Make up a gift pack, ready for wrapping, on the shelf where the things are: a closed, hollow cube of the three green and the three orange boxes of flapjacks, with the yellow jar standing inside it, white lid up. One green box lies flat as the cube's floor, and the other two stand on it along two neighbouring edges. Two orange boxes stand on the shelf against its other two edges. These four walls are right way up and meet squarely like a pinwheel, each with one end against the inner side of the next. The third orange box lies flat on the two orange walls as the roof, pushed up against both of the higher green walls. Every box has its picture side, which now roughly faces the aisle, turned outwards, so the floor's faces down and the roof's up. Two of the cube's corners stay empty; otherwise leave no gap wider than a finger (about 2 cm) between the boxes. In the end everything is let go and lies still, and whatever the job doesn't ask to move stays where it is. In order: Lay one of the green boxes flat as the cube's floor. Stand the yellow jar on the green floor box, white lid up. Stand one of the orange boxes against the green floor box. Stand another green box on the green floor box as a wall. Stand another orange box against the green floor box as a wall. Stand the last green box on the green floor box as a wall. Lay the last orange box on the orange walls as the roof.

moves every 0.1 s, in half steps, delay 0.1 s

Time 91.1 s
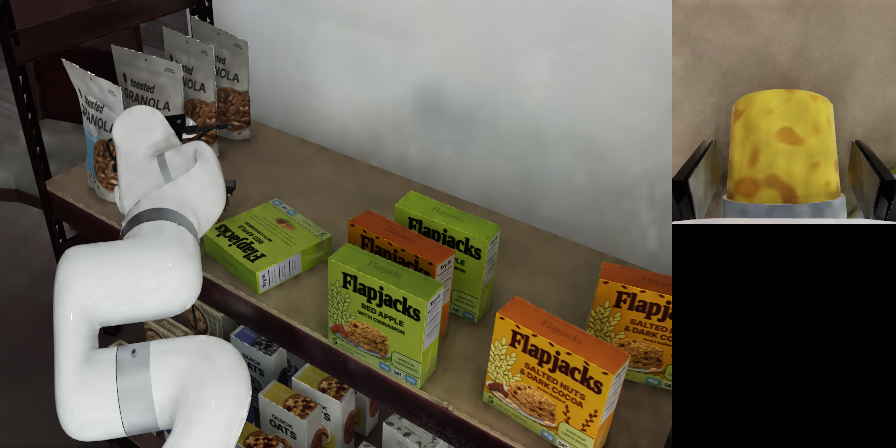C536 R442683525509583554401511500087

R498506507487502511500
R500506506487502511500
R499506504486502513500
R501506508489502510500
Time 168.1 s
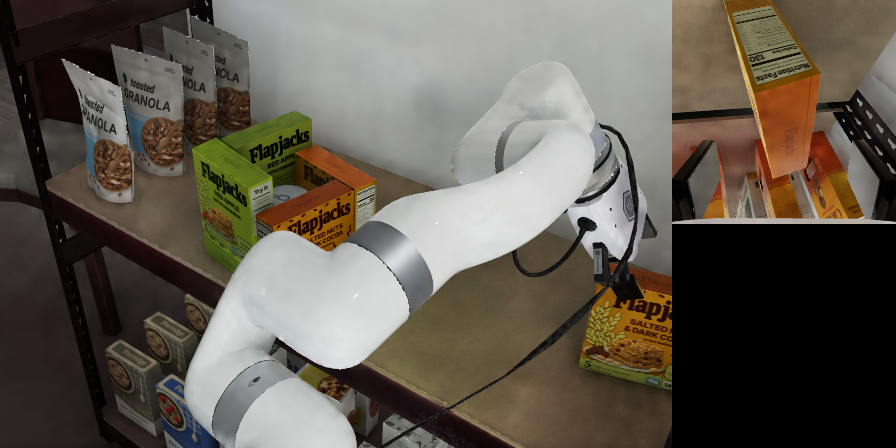C536 R597647433557582504461531413088

R515526499
R517526500
R517528500
R517528500
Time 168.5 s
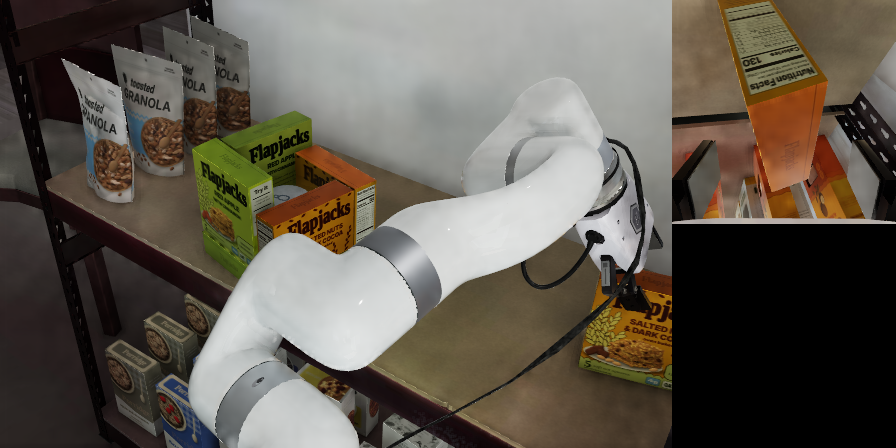C536 R600652433557582504462531413088

R516528499
R515528499
R515528499
R516526499
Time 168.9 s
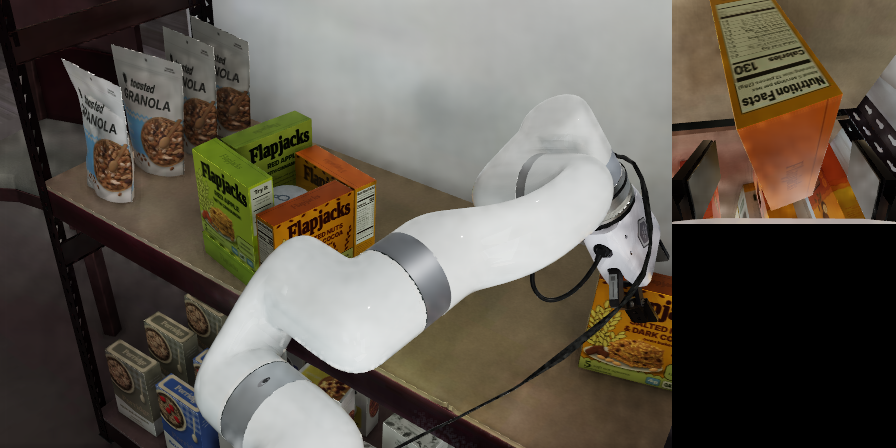C536 R603656434557582504462531413088

R509520489
R500512481
R493500475501500502470
R492494475500500500470
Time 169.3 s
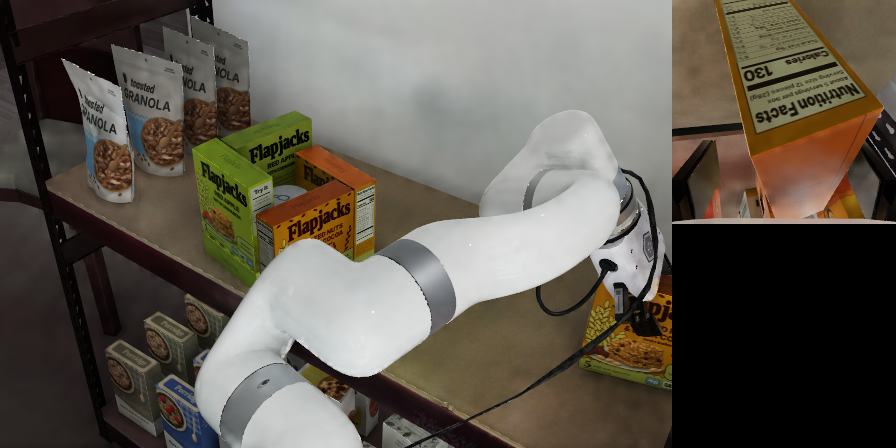C536 R604660431556583504461530413081

R494494483500500500477
R493496486500500500493
R492498482
R492498482
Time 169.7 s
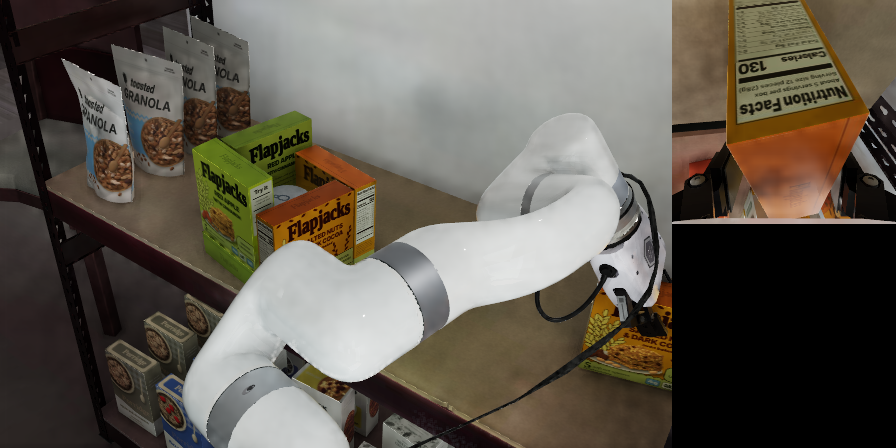C536 R603659427556582504461530413058

R494496483
R495498485
R494498487
R494498487
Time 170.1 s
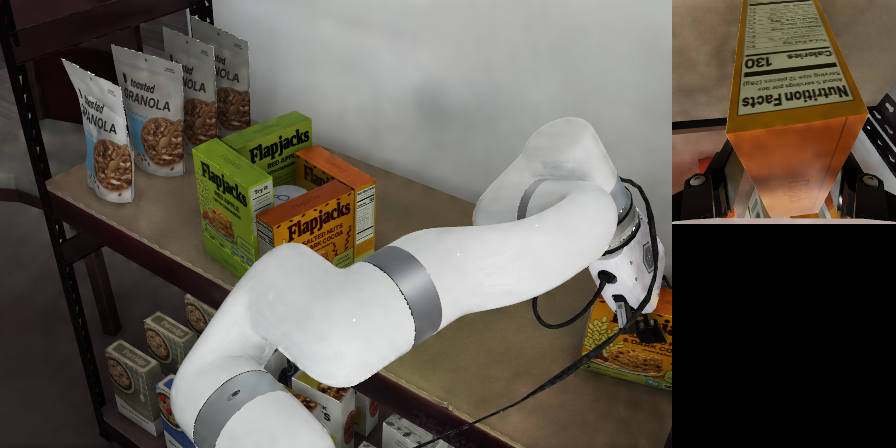C536 R602659425557582504461530413058

R497498491
R499500496500500500460
R500500500500500500460
R500502500500500500460
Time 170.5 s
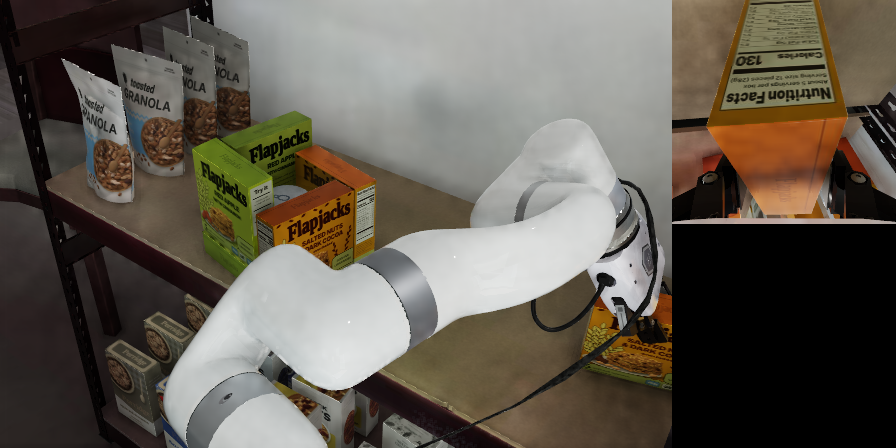C536 R601658423557582504461531413045

R499502498500500500460
R499502498500500500460
R500502500500500500460
hold
